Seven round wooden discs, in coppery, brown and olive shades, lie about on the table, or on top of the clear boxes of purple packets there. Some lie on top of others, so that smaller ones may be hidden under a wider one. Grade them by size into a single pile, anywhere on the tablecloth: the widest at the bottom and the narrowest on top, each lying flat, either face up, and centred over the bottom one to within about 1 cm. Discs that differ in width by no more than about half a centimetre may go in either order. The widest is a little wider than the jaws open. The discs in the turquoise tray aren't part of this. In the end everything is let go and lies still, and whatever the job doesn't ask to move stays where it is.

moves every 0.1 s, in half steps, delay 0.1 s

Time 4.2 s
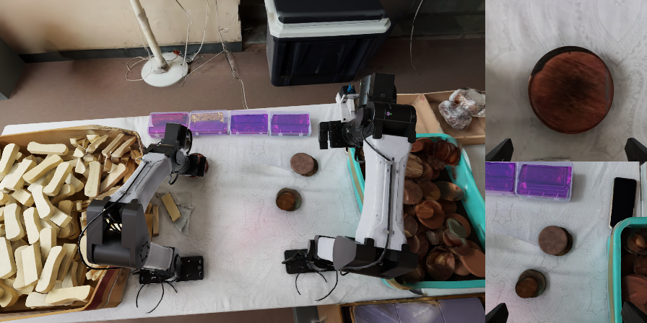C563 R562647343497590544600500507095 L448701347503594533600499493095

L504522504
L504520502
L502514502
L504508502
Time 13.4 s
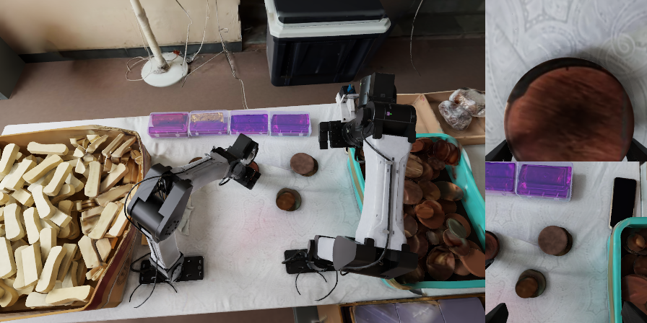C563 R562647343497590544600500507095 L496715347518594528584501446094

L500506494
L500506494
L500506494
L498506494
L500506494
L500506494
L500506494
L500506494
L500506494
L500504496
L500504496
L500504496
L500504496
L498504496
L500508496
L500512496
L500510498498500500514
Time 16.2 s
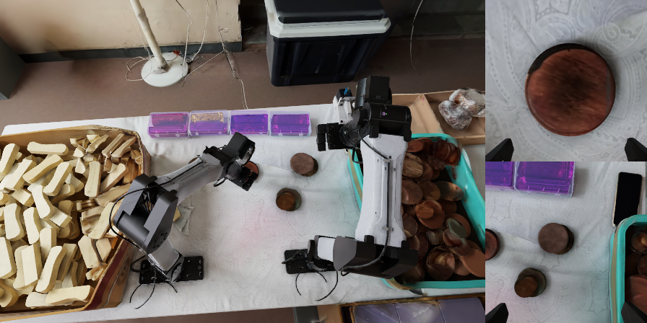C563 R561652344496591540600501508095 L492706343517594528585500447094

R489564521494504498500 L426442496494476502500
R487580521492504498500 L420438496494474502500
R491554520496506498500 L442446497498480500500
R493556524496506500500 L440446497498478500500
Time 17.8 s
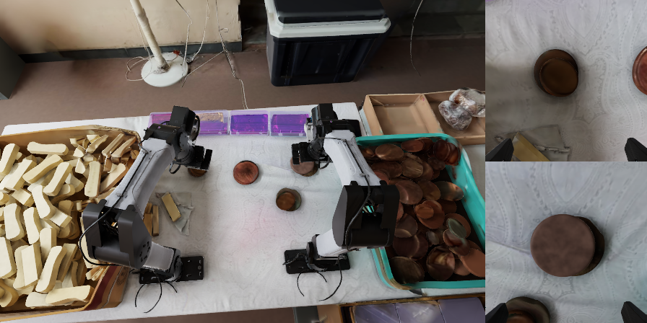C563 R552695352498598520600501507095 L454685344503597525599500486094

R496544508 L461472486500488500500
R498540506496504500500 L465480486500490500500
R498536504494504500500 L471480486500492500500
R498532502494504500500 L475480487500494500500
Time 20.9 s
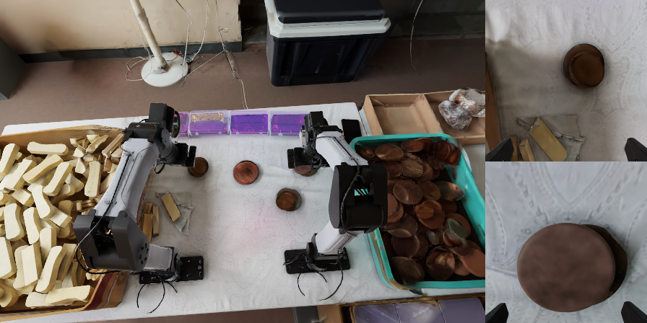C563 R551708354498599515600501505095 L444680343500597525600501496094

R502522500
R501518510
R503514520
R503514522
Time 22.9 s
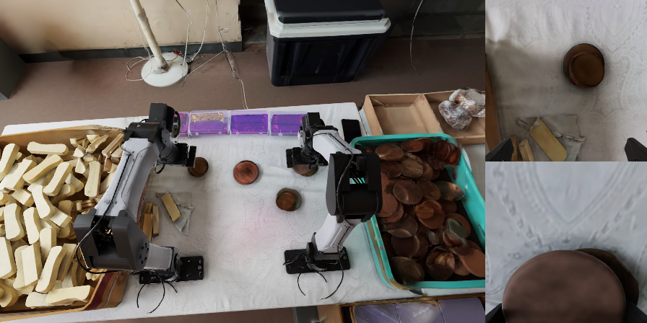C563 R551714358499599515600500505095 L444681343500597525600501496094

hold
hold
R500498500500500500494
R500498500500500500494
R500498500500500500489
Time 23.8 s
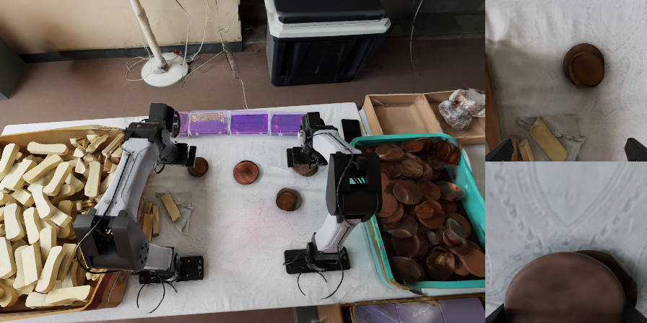C563 R551714358499599515600500505090 L444681343500597525600501496094

R478450499502492500504
R450444491500486500500
R431446482500480502500
R421452476500478502500
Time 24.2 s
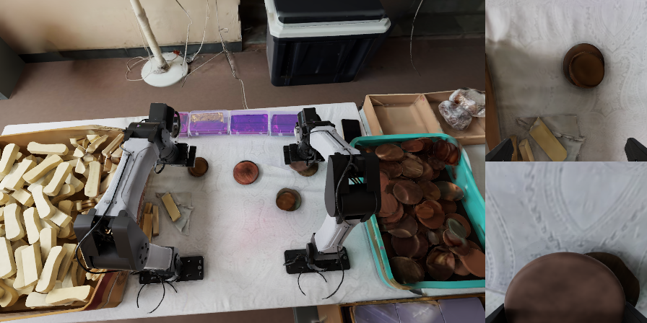C563 R546709359499599516599500510090 L444681343500597525600501496094

R419464474500478502500
R419472474502480502500
R417478478502480502500
R415478479504482502500
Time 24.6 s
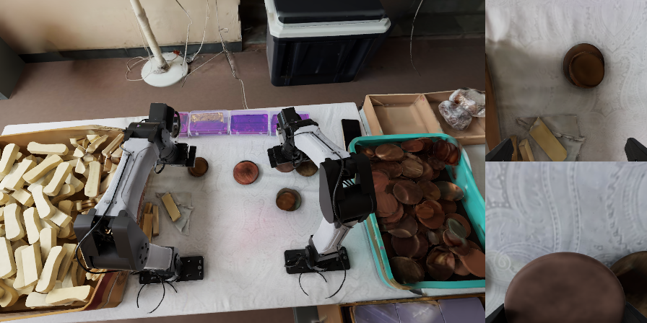C563 R530706355496599514596500526090 L444681343500597525600501496094

R415480483504482502500
R417484484502482500500
R419492484500482500500
R421502484498482500500
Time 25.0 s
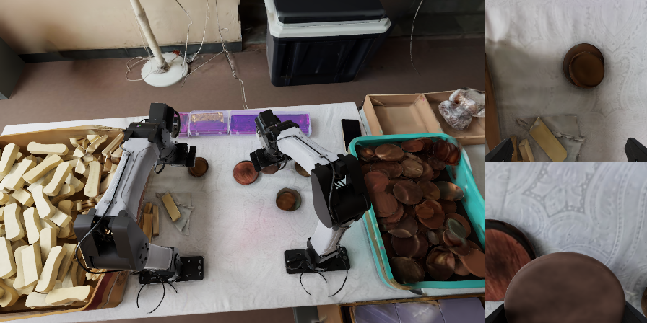C563 R515703353493599516592501539090 L444681343500597525600501496094

R427508482498482498500
R449506485498488498500
R460510490500490500500
R470514492500492500500
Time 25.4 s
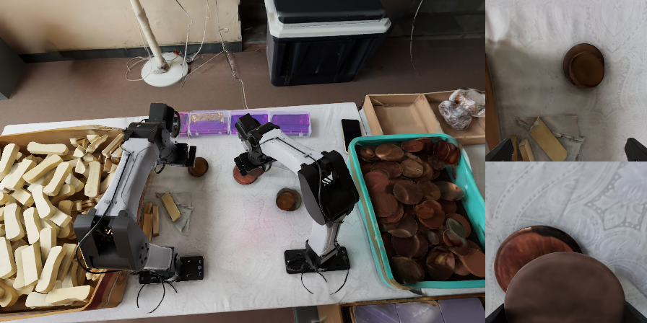C563 R505705350492599514588501547090 L444681343500597525600501496094

R470518494500492500500
R470518496500492500500
R474514499502492500500
R478508503502494502500
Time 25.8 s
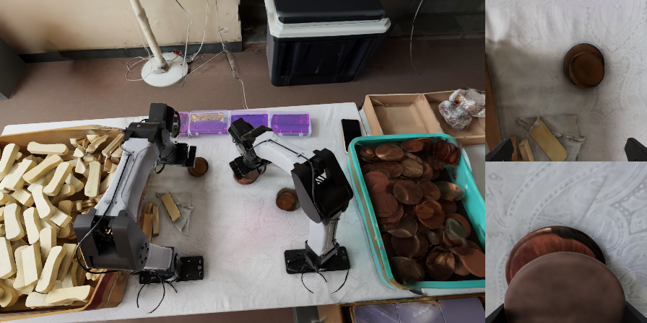C563 R501708348493599512586500551090 L444681343500597525600501496094

R484510503
R490512505
R494516504
R496518500
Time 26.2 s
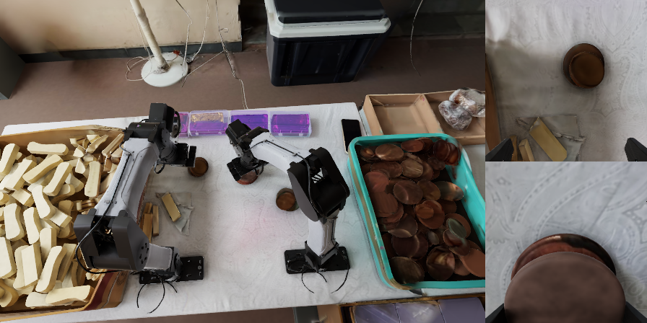C563 R499710349492599513585500552090 L444681343500597525600501496094

R498516498
R500514494
R502514492
R503512490
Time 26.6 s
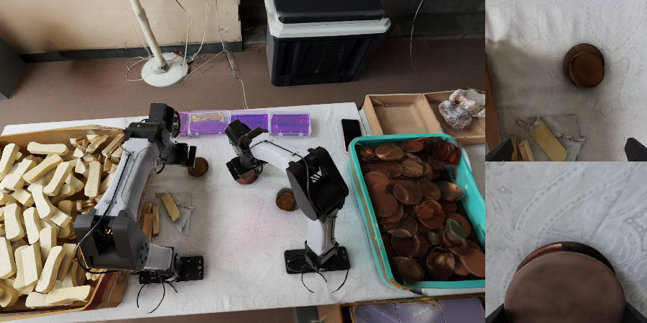C563 R498710350491599514585500552090 L444681343500597525600501496094

R505512490
R505512490
R505512490
R505512490
R505512490
R502510492
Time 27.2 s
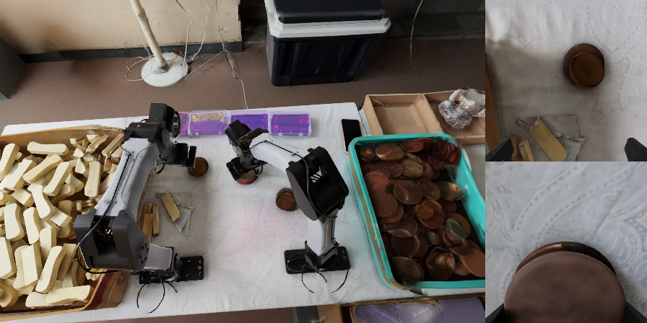C563 R499711349491599513585500552090 L444681343500597525600501496094

R500506496
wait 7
R500502498
R500506498
R500504500500500500514
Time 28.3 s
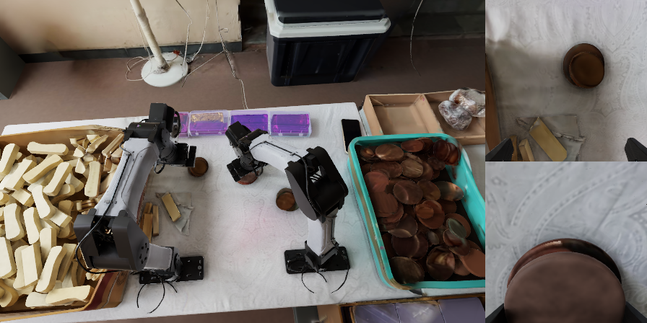C563 R499712349492599513585500552090 L444681343500597525600501496094

R500502500500500500505
hold
hold
hold
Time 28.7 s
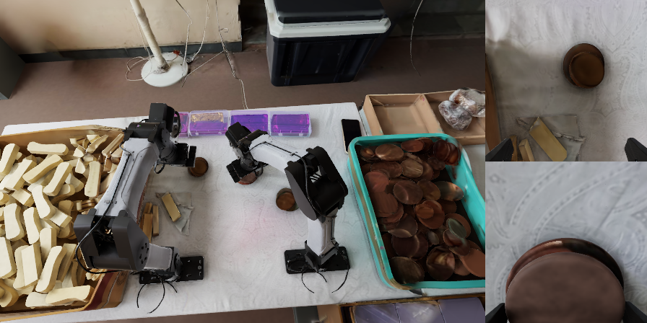C563 R499713349492599513585500552094 L444681343500597525600501496094

hold
R507472490
R513444481
R515426477
R539420486504508502500
R560428499504518502500
R566446506504520502500
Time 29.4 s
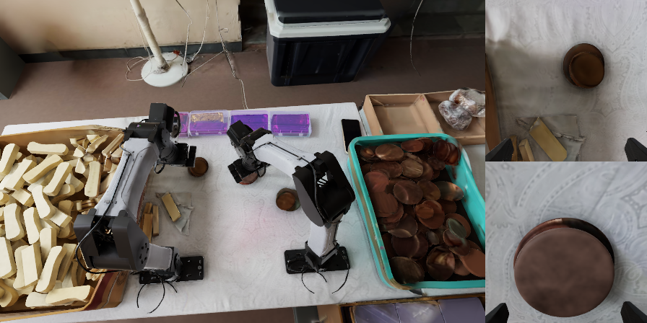C563 R502705346492599513586501551094 L444681343500597525600501496094

R582468508500528500500
R588480503500530500500
R590484503500534500500
R592480507502536500500 L506514506498502500500
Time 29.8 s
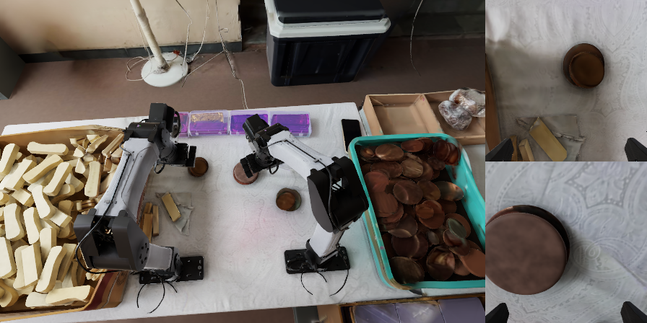C563 R515703348494599513592500539094 L444681343500597525600501496094

R592478511504538500500 L511528511
R590482509504536500500 L515536517496504500500
R592484507504538500500 L521552523496506500500
R592484509504538500500 L527566525494508500500
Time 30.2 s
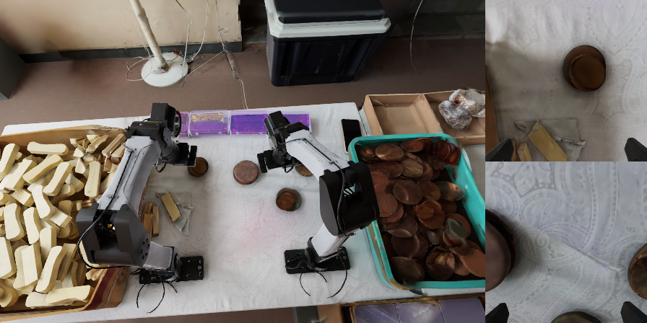C563 R529702350496599514598501522094 L444684345500597523600501496094

R588484509504536500500 L533572526494510500500
R590490511504536500500 L533574528494510500500
R584496508504534498500 L531568528496508500500
R576498508504532498500 L529564526496508500500
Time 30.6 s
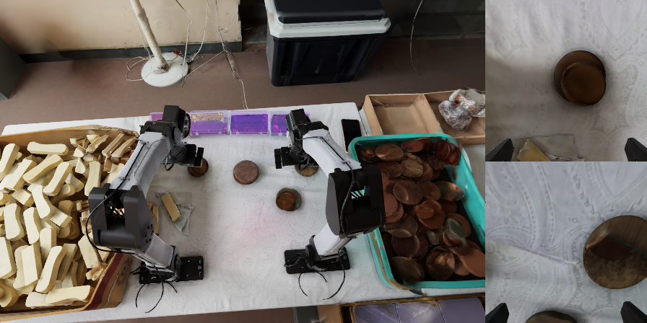C563 R543703351499599513600501504094 L448695349501598518600501492094

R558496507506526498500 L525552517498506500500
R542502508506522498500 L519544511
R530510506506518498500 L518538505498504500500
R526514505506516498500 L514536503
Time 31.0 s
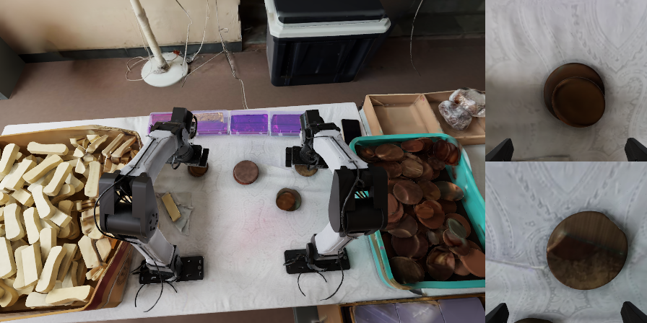C563 R550705352500599514600500494094 L450701352501598518599501490094

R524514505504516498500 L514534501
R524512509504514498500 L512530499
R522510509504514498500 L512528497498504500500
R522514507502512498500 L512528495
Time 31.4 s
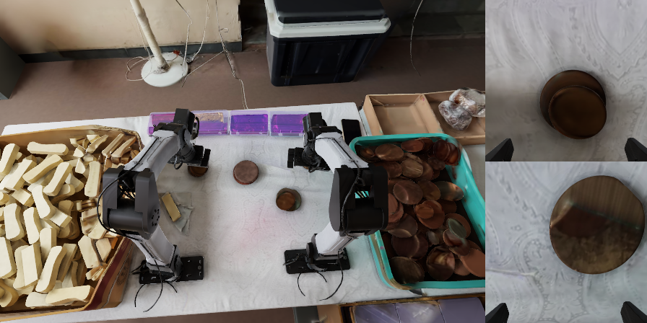C563 R552707352501599514599501490094 L450704354501598518599501489094

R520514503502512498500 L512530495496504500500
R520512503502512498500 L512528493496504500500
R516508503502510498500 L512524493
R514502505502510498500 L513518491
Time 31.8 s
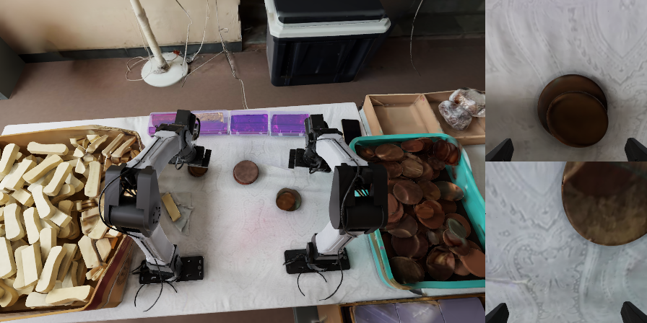C563 R553709352501599515599501487094 L451706354501598517599501489094

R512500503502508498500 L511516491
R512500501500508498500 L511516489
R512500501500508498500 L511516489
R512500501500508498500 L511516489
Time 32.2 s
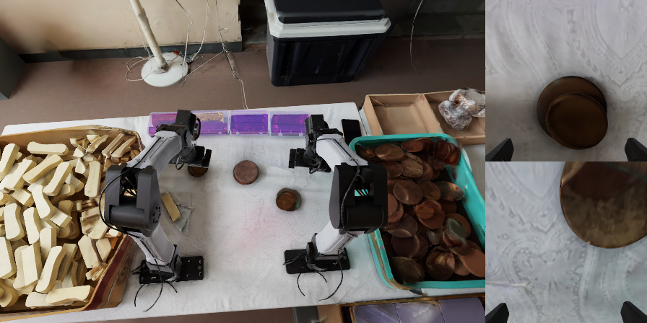C563 R553710352501599515599501487094 L451706355501598518599501489094

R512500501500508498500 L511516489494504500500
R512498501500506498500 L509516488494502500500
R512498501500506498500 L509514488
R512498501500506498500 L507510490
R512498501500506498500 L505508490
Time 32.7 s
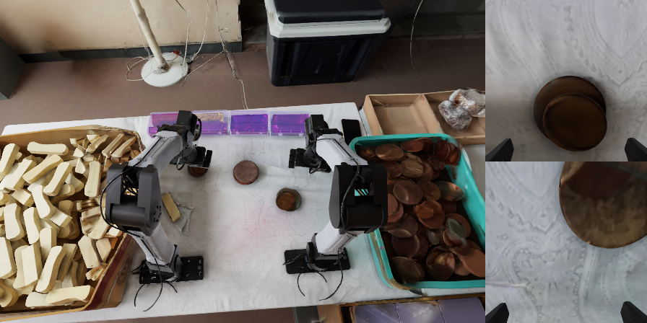C563 R553710352501599515599501486094 L452707354502599517599500488094

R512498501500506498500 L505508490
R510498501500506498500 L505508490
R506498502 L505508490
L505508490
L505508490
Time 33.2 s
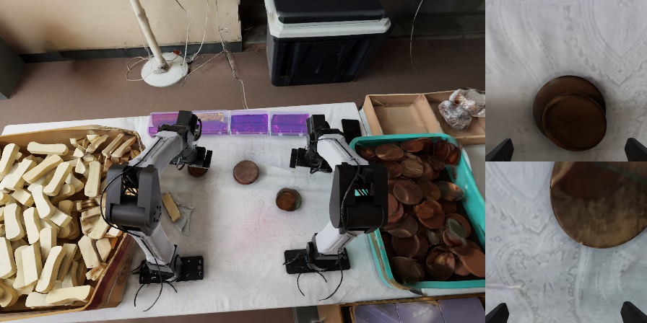C563 R554710352502599515599500484094 L452707354502599517599500488094

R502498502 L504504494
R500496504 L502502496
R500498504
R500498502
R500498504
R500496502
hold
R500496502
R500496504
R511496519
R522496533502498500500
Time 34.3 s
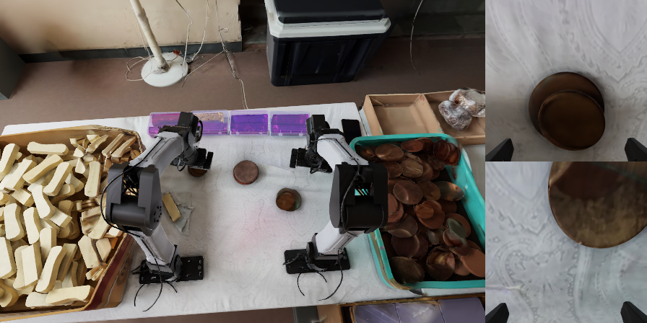C563 R555710353503599515599500483094 L452708353502599515599500487094

R533496550 L502510500
R535494552502492500500 L504518500
R529494548502490500500 L506522500
R520494535500488502500 L506520504
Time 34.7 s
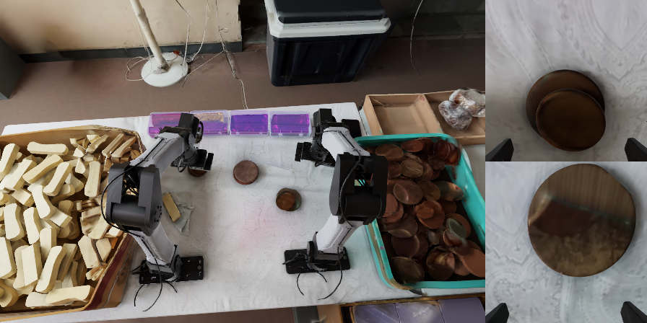C563 R561710360504599516598499481094 L453710352502599514599500487094

R513496525500490502500 L503516510
R509496521500490502500 L501512514
R507496516500492502500 L501512514
R505496516500492504500 L499512514
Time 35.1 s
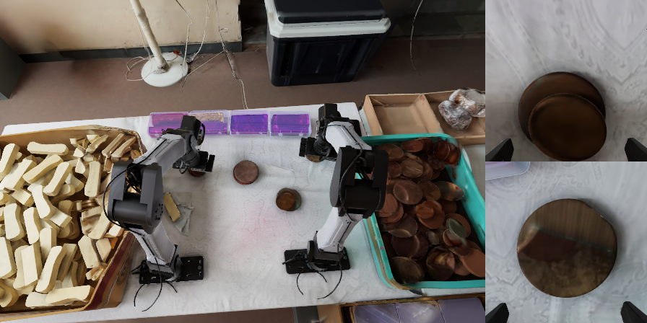C563 R564710365504599516599498484094 L453712352502599514599500487094

R505496516500492504500 L499510512
R505496516498492504500 L499510512
R503496516498494504500 L499510512
R501496512500494504500 L499508510
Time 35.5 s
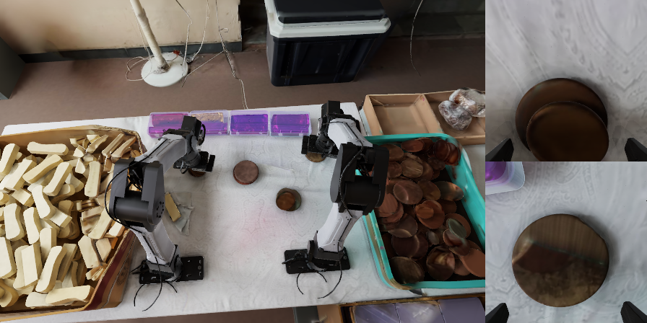C563 R566710367504599516599499484094 L453714353502599514599500487094

R498498504500494504500 L500506508
R494498500500494504500 L500502506
R494498502500494504500 L500500506
R492498500 L500500506
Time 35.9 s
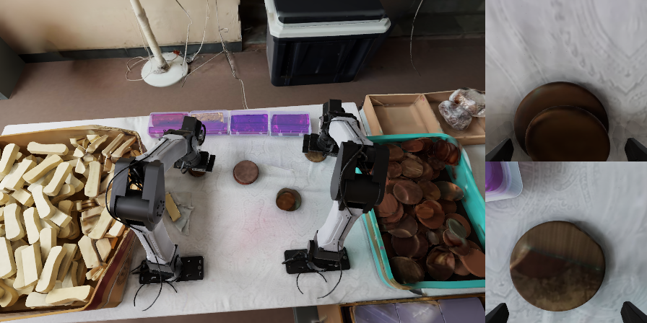C563 R567710368504599516599499485094 L453714354502599514599500487094

R492498502 L500502506
R494498500 L500502506
R494498502 L500500506
R494498502 L500502506
R494498502 L500502506
R494498502 L500500506
R494498500 L500502506
R494498500 L500500506
R496498502 L500500506
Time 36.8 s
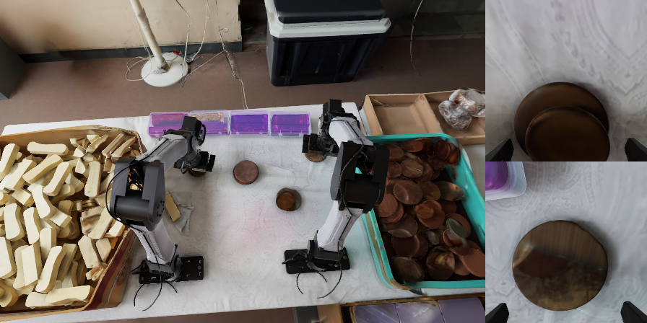C563 R566710368502599516599500486094 L453714354502599515599500487094

L500502506
L498502506
L500500506
L500500506
L500500506
L500500506
